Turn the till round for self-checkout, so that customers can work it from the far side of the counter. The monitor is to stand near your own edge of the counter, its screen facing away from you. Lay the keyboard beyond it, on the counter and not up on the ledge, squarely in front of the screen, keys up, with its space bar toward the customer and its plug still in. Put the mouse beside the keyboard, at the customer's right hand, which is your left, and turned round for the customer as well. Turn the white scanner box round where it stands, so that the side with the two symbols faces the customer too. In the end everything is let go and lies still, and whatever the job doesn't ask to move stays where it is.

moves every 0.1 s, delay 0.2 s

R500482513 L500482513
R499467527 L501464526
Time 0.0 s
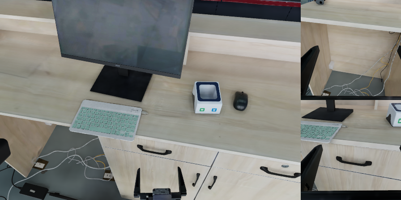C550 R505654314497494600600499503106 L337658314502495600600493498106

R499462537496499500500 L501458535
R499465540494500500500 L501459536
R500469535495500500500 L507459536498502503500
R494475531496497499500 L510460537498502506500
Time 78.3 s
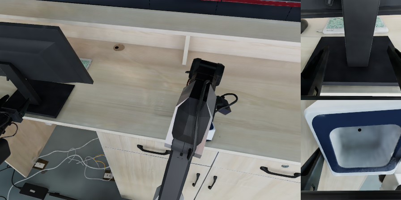C550 R537665357502600501504500400095 L382650377518503598598501482078

R503502504501519508500
R504502505501519507500
R506502508501519507500
R507502511501519506500
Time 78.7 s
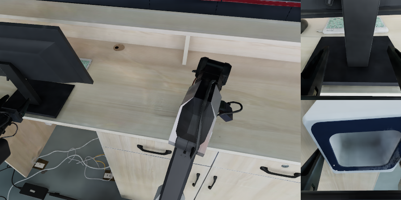C550 R537665358492600503477501403095 L382650377518503598598501482078

R508503513501519506500
R508503515502519506500
R509503516503519505500
R510503516503519505500
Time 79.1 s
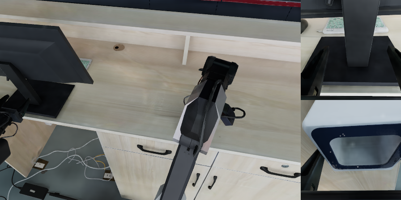C550 R538665362485599508452500412095 L382650377518503598598501482078

R511503518503519504500
R512503519503520504500
R512503520504519504500
R512503520505519503500
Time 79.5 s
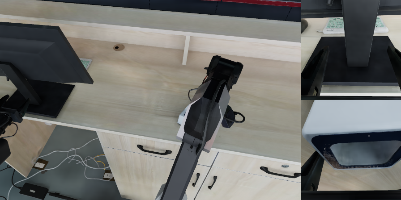C550 R541665368482597516430499428095 L382650377518503598598501482078

R512503519505519503500
R511502519505519503500
R511501518505519502500
R511501519505518502500
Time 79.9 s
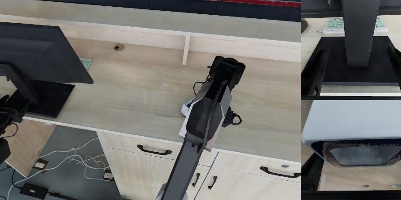C550 R545665376485595528413500450095 L382650377518503598598501482078

R510501518505518502500
R509501518505518502500
R506501511503511500500
R505501509503509500500
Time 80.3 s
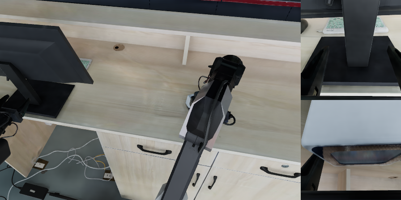C550 R549665383490592538403500476095 L382650377518503598598501482078

R505501510503511500500
R504501510503510500500
R501500507502506500500
R501501506502506500500
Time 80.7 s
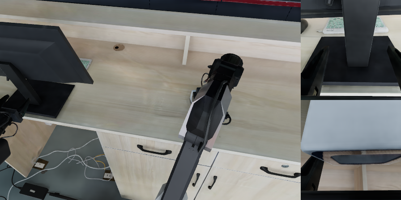C550 R552665387497590543400500492095 L382650377518503598598501482078

R502501507502507500500
R502500507503507500500
R502500508503508500500
R501500506502506500500
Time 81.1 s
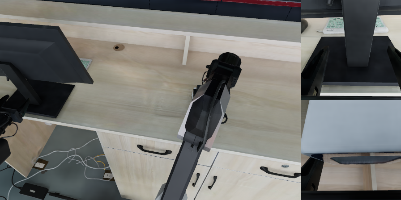C550 R553665389501589545400500502095 L381650377518503598598501482078

R499500503
R498501502
R498501501
R498500501
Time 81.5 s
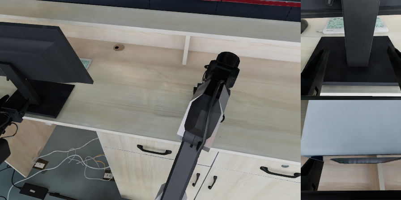C550 R554665391505588547400500509095 L381650377518503598598501482078

R498501501
R498501501
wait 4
R500500500500500500514
R500500500500500500511
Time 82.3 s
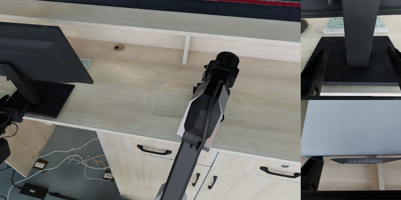C550 R554665391505588547400501509095 L381650377518503598598501482078

R500500500500500500508
hold
hold
hold
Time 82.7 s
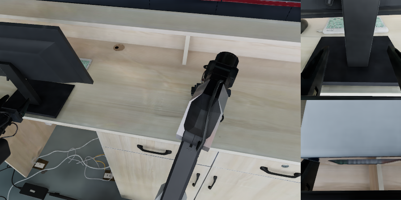C550 R553666391505588547400500509105 L381650377518503598598501482078

R501491495
R500483491
R500474487
R500465485504500499500
R499462479507500499500
R498461473509501499500
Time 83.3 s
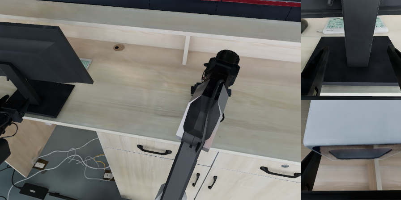C550 R552661388503589546400500508105 L381650377518503598598501482078

R496463466510501498500
R495465463510501498500
R493466460509501498500
R493466461510501498500
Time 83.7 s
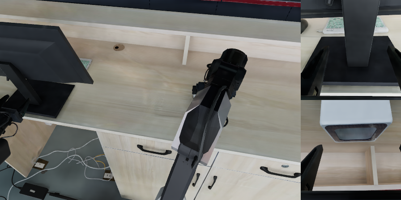C550 R551650379503584554400499508105 L381650377518503598598501482078

R496476475507501498500
R500486488504501498500
R501495497
R501499499
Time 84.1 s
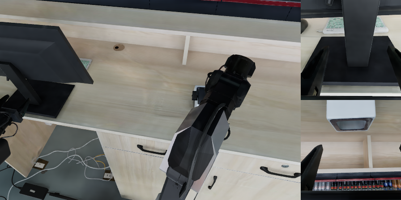C550 R548641368505579561400499509105 L381650377518503598598501482078

hold
R501499499
hold
hold
hold
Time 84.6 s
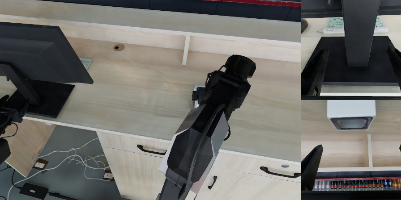C550 R548641367505579561400500509105 L381650377518503598598501482078

hold
hold
hold
hold
hold
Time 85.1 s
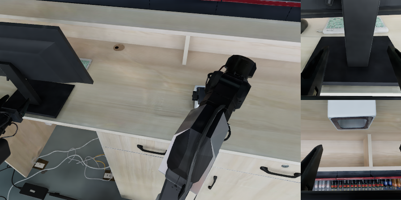C550 R548641367506579562400500509105 L381650377518503598598501482078

hold
hold
hold
hold
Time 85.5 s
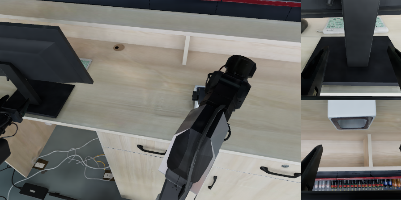C550 R548641367506579562400500509105 L381650377518503598598501482078

hold
hold
hold
hold
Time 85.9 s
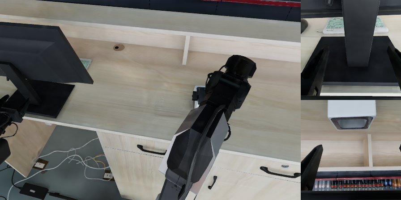C550 R548641367506579562400500509105 L381650377518503598598501482078

hold
hold
hold
hold
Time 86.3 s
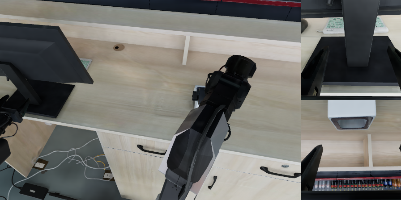C550 R548641367506579562400500509105 L381650377518503598598501482078

done
